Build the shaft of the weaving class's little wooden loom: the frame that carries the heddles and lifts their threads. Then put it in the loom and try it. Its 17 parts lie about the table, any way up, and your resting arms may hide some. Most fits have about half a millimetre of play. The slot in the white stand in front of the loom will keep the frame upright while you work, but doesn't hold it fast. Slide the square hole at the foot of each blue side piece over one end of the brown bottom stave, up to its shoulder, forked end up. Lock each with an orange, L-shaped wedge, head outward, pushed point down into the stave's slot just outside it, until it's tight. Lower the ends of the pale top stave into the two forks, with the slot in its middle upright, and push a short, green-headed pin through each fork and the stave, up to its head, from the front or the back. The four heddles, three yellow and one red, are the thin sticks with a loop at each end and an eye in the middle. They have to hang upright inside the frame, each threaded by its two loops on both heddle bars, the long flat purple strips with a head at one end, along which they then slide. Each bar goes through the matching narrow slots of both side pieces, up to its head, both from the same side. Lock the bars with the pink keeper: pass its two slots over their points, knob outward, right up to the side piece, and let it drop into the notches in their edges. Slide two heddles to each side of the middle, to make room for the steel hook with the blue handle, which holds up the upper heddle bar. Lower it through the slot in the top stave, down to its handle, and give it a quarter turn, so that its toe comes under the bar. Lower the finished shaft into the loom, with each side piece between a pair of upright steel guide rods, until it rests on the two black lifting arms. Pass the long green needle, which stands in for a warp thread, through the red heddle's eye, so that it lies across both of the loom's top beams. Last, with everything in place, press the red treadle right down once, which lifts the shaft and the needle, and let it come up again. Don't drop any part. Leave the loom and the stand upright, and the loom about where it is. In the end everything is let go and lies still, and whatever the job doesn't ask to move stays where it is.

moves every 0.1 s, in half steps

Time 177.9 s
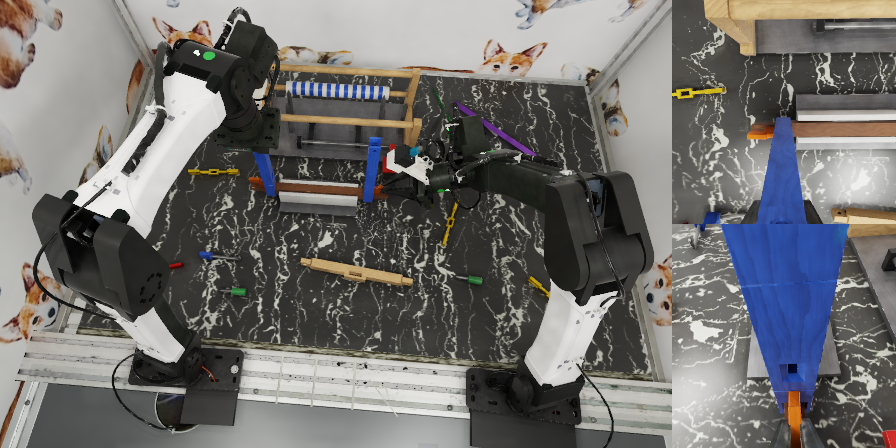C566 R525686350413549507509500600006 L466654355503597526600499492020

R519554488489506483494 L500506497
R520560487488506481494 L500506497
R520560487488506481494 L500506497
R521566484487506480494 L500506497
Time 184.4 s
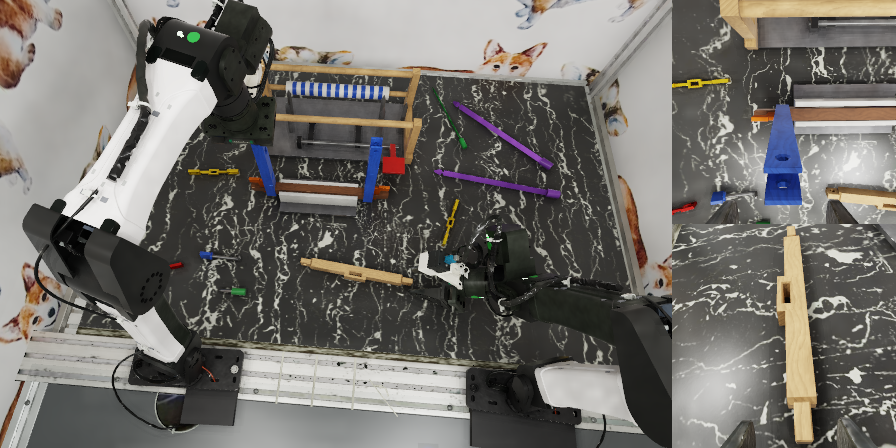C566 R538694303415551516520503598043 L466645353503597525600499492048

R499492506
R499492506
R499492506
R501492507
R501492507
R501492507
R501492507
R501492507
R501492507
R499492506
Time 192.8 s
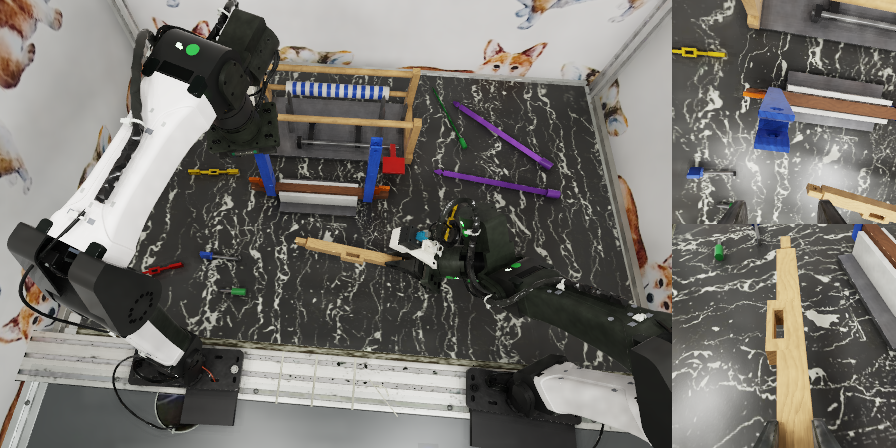C566 R525680311418553523526499597018 L468643346504597526599494509039

R501426517491526482490 L489500470500476500500
R501418517492528483490 L488502469499476498500
R504408522495528486490 L488504469499474498500
R508408524497528490490 L491504472500474497500
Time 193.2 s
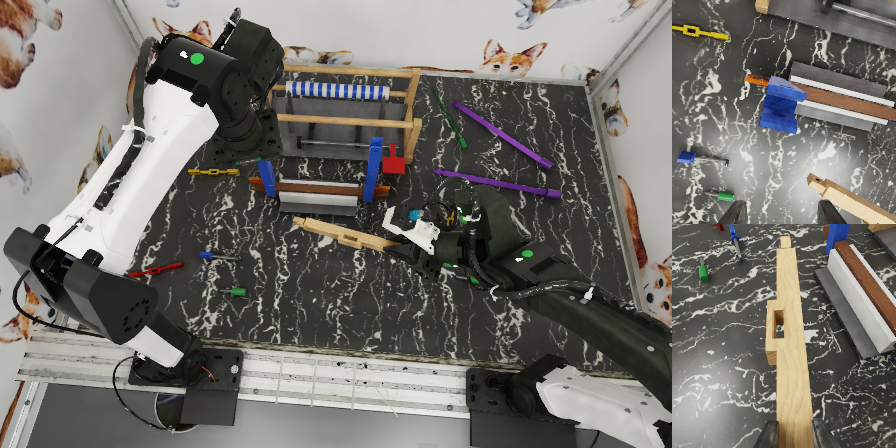C566 R523668314425559530536499593018 L468644342502597524598493519039

R513410523498528491490 L492506473502474499500
R515412532498526494490 L492508473502474499500
R516412543499522498490 L490510475502474499500
R517416548500520500490 L488508479503476498500
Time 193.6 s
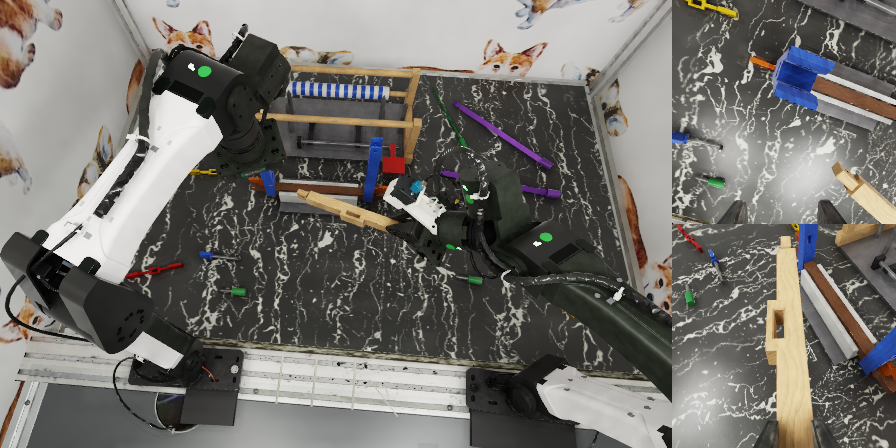C566 R523655318430561536545499589018 L469647338501598521595493529039

R509422554501510504490 L488508479502476499500
R503428556501502507490 L488508479502476499500
R496430554502496509490 L490508480503478500500
R488426553506488511490 L487512477501478502500
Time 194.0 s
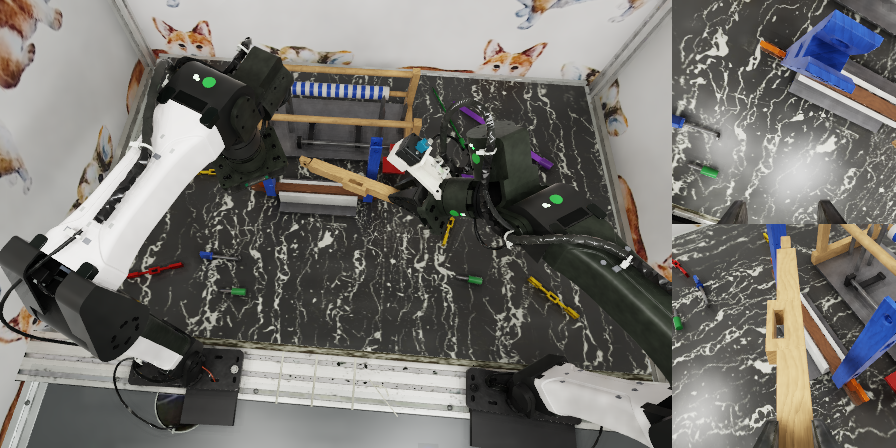C566 R524646328431561538549502587018 L468649335499598519592493538039

R482424555507480509490 L486514475501476502500
R485436539509482508490 L487510480503480500500
R483444536509480508490 L484512477501478502500
R481450528506476508490 L485514474501476502500
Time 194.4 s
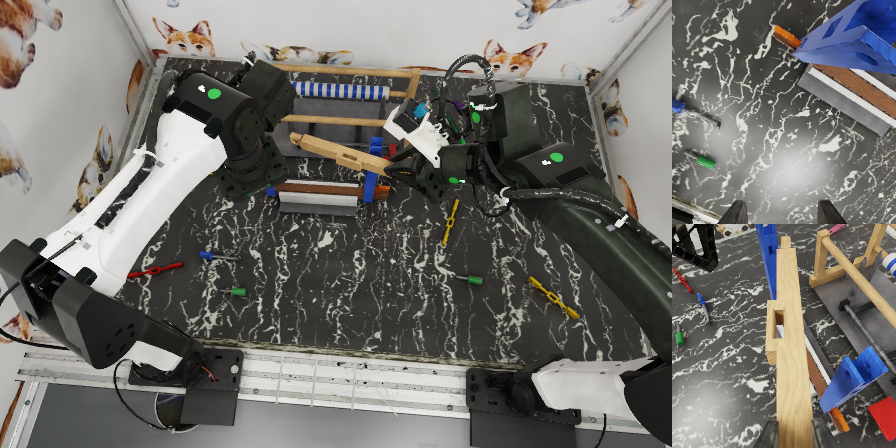C566 R521640336427559533543502590018 L468652332497599517588494547039

R476448534506474508490 L483522468500470503500
R477452533506474508490 L482526464498468504500
R480460523506474508490 L478532456498462504500
R479464516506472508490 L476538453498458504500
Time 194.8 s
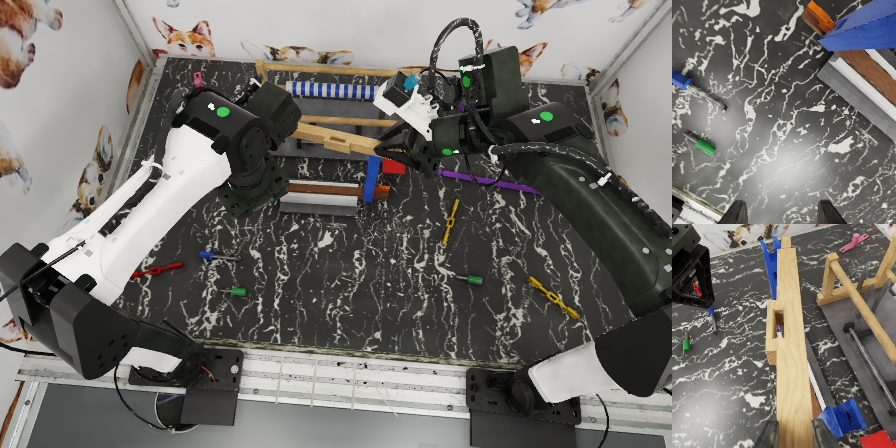C566 R517635343422557526533503594018 L467658326494599513581497559039

R479466516505472509490 L473544445498452507500
R479468516506472511490 L470548442499448508500
R478470514506472511490 L466552440500444510500
R479474512504472512490 L463554440502442509500
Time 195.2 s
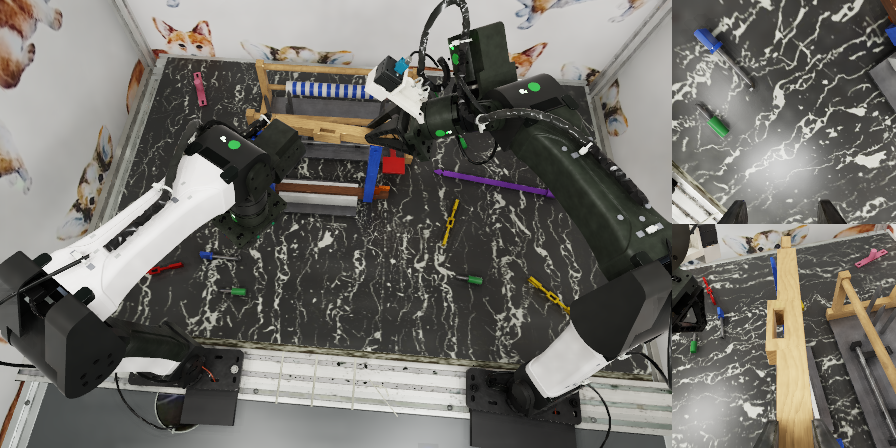C566 R513634347418555517522503597018 L464666317488599506566503575039

R478476507504472512490 L462556441505442509500
R479478506505472514490 L463558440506442508500
R487480500504478512490 L471542459508456507500
R492486503503484510490 L475540464508460504500
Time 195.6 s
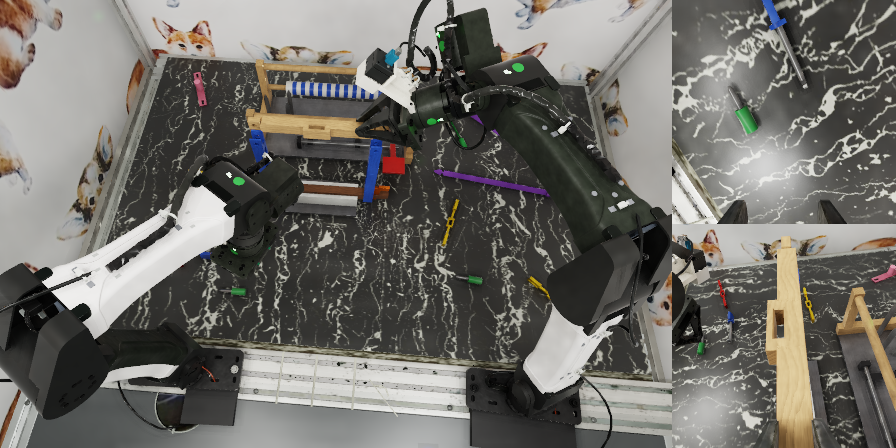C566 R509634350415553508512504599018 L460675308483599503547505588039

R496490505503490508490 L478540469508466501500
R497490510503492508490 L476544463507468499500
R497492510505494506490 L480538468506472501500
R498488507505496506490 L487524480506480501500
